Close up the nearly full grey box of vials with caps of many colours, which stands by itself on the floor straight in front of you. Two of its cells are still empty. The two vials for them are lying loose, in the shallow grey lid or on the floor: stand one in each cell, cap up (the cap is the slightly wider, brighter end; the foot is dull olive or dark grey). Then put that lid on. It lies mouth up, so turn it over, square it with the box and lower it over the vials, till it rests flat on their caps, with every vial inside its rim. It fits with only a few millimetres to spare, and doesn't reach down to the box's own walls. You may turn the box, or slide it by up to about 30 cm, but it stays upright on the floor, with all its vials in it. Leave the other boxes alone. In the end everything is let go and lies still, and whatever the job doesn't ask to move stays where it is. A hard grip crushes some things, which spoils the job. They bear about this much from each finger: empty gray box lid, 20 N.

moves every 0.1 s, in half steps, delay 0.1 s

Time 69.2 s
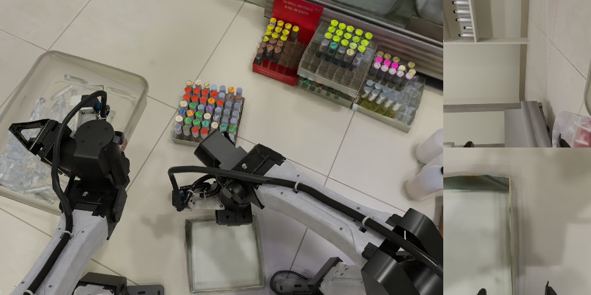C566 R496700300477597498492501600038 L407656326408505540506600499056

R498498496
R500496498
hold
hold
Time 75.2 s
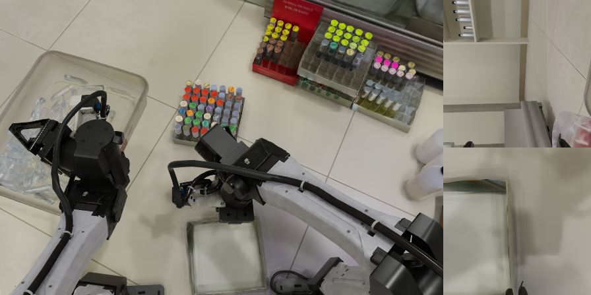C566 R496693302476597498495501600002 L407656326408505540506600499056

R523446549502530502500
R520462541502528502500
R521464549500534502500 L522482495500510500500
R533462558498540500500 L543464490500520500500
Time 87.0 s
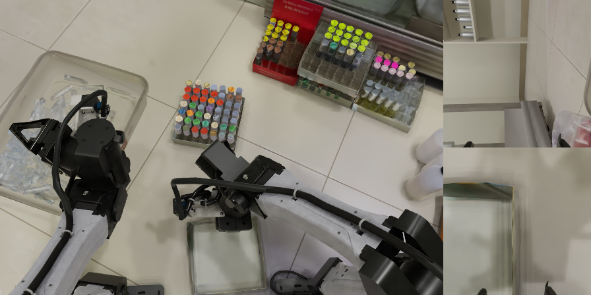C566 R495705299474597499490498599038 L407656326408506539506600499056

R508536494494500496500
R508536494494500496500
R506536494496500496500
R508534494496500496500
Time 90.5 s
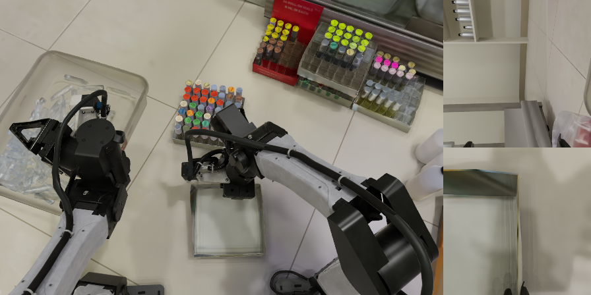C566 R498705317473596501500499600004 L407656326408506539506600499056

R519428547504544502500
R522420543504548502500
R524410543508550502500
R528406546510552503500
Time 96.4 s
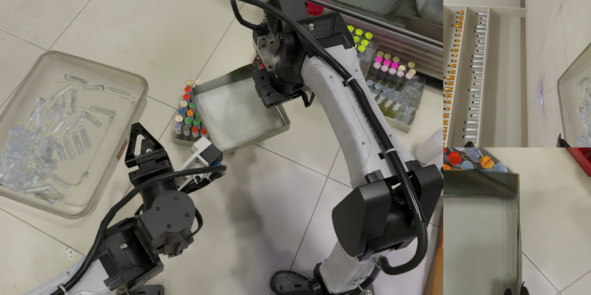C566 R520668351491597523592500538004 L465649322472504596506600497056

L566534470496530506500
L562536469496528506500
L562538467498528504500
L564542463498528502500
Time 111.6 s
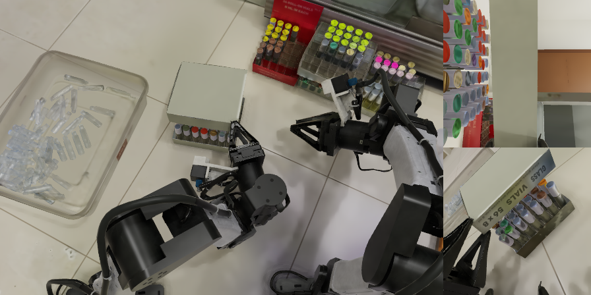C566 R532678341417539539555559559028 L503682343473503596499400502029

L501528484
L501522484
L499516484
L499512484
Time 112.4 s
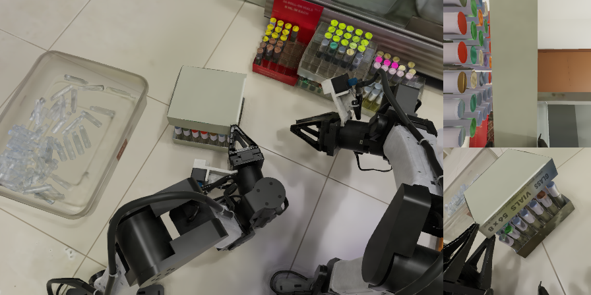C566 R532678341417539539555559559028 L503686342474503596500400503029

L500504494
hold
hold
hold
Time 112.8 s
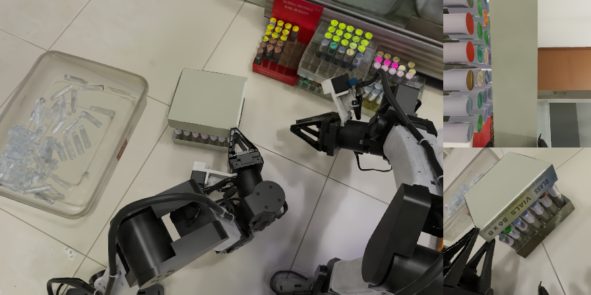C566 R532678341417539539555559559028 L503686341474503597500400503029

L500502498
L502504496
L502504498
L502504500
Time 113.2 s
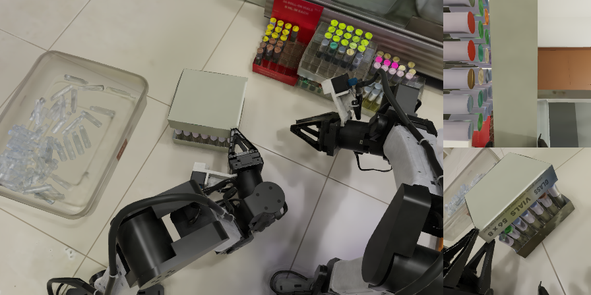C566 R532678341417539539555559559028 L503686340475503597500400503029

hold
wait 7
L498500502
L494502502
L496502502
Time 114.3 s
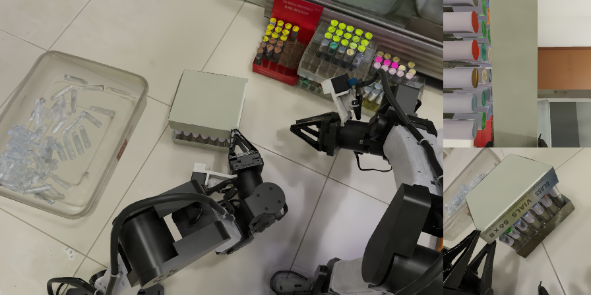C566 R532678341417539539555559559028 L503687340475503597500400503029

L496502502
L496502502
L496502502
hold
L498508500
L498512500
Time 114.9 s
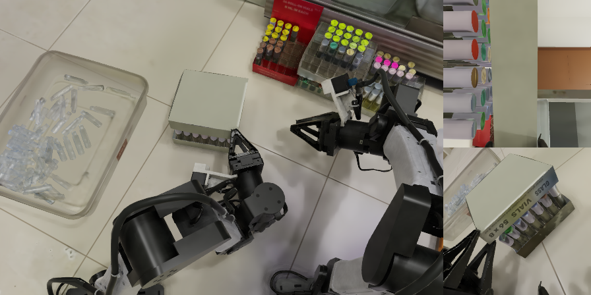C566 R532678341417539539555559559028 L503687340475503597499400503029

L498518500
L496520500
L498514496
L500508494
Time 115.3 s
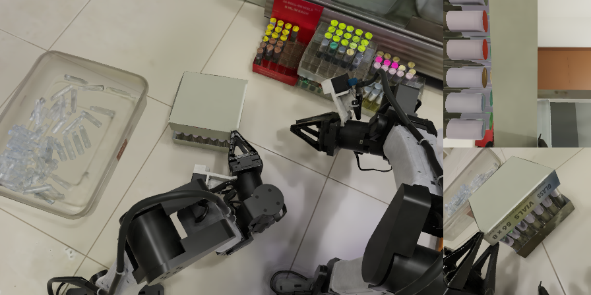C566 R532678341417539539555559559028 L503690340475503597499400503029

L500502494
hold
hold
hold
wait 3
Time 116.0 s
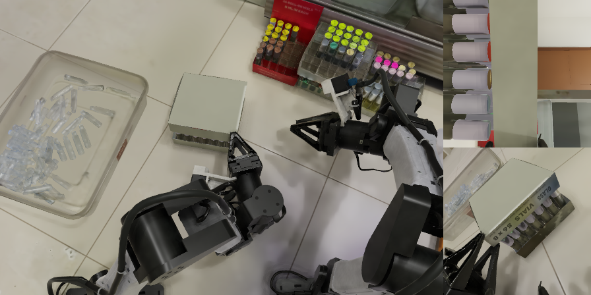C566 R532678341417539539555559559028 L503690340475503597500400503029

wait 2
L500504500
L500510500
L500510500
L500516500
L502518500
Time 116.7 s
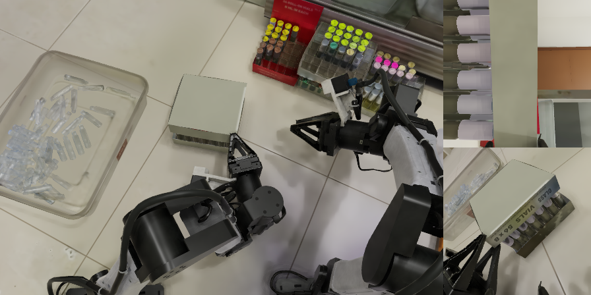C566 R532678341417539539555559559028 L502691340475503597500400503029

L502516500
L502516500
L502514502
L502512502
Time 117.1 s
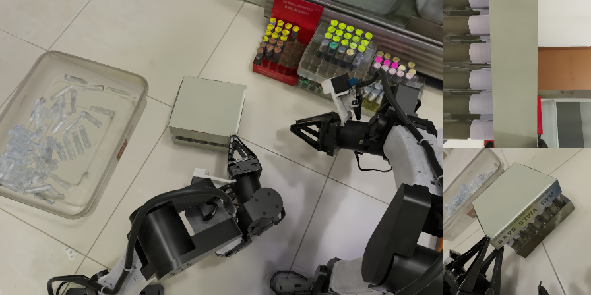C566 R532678341417539539555559559028 L502693339475503597501400504029

L502514502
L502514502
L502514502
L502510502
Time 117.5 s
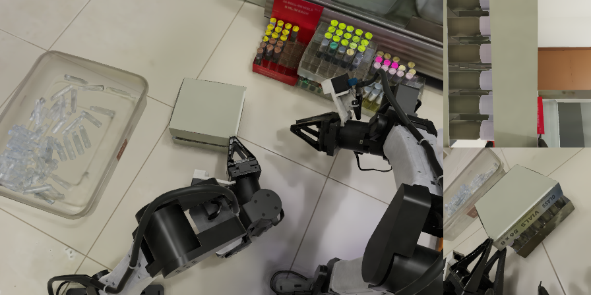C566 R532678341417539539555559559028 L502695339474503597500400503029

L504506502
L504504502
L504504502
L504506502
L504504502
L504502502
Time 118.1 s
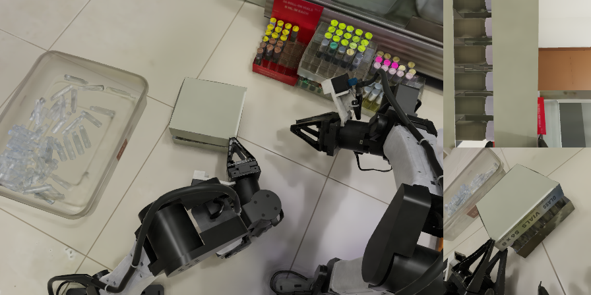C566 R532678341417539539555559559028 L502696339474503597500400503028

L504500502
L504498502
L504498502
L504498502
L504498502
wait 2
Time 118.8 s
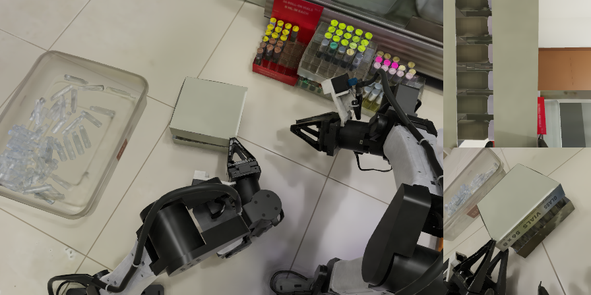C566 R532678341417539539555559559028 L502696339474503597500400503028

hold
L500498502502500498527
L500498500502500498527
L500500500500500500514
hold
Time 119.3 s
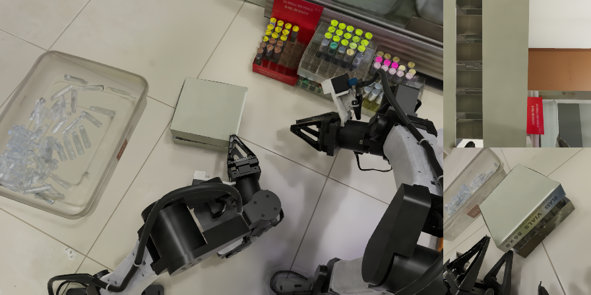C566 R532678341417539539555559559028 L503696340474503597499400502055

hold
hold
L505496490
L511498483
L515496473
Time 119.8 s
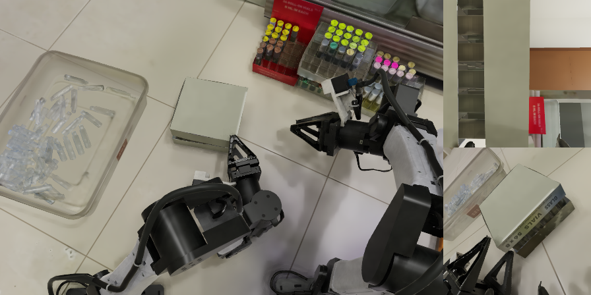C566 R532678341417539539555559559028 L503697339475503597500400503055

L514494471
L512476467502496496500
L514456463502496494500
L512418469507494488500
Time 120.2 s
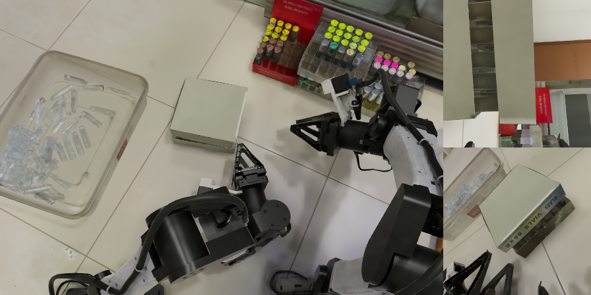C566 R532678341417539539555559559028 L506698334477504597507400506055

L507388478509494480500
L499414488507492482500
L494446494507494484500
L494476496507494486500
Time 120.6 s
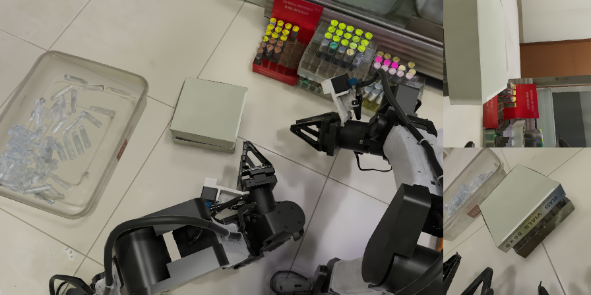C566 R532678341417539539555559559028 L509686331477504597505400505055

L492486496504496492500
L492490496502496496500
L494492496
L494492496
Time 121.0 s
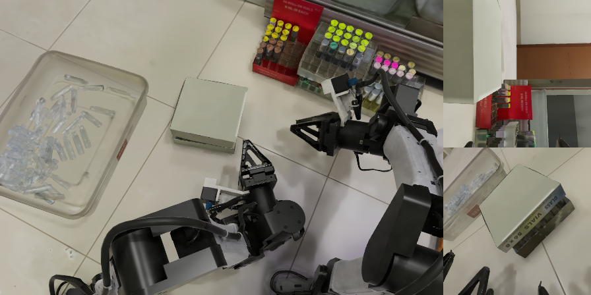C566 R532678341417539539555559559028 L508685331476503597502400504055

L496490496502498494500
L496492498
L498494498
hold
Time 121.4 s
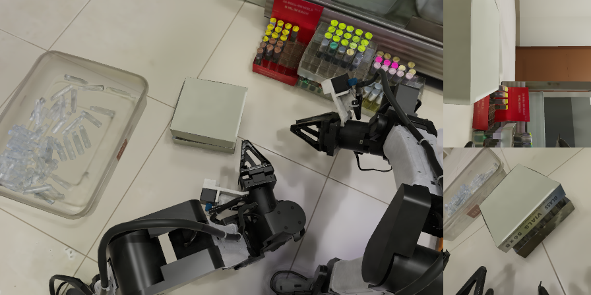C566 R532678341417539539555559559028 L508684331475503597500400503055

hold
hold
hold
hold
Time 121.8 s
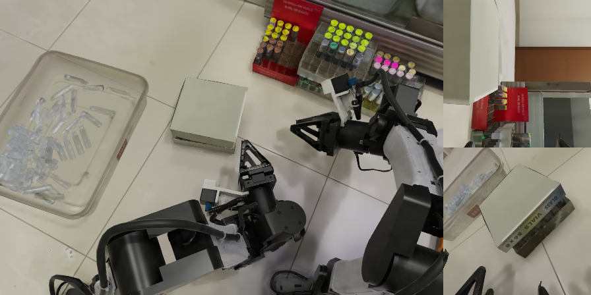C566 R532678341417539539555559559028 L508683331474503597499400503055

hold
hold
hold
hold
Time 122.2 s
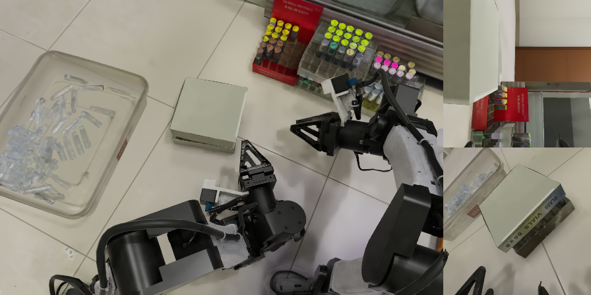C566 R532678341417539539555559559028 L508683331474503597499400503055

hold
hold
hold
hold
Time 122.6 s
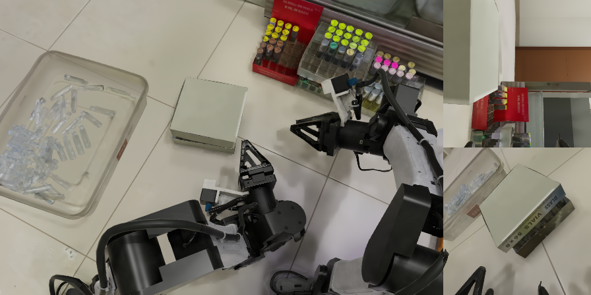C566 R532678341417539539555559559028 L508683331475503597499400503055

done
